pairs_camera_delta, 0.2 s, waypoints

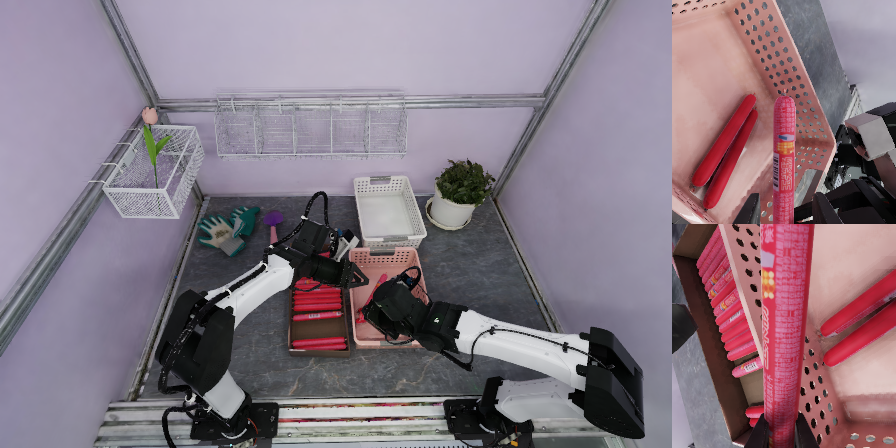R 79 224 790, -46 11 88, 71 64 29, 16. L 64 147 802, 83 34 44, 51 -13 -85, 32. Camera 870, 0 -64 -77

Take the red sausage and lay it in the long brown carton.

R: position x=-10 y=-20 z=-14 rotation rx=+3.3 ry=-3.1 rz=+3.8 grip=-6 | L: position x=+3 y=-4 z=-8 rotation rx=+1.2 ry=+0.9 rz=-1.4 grip=+1
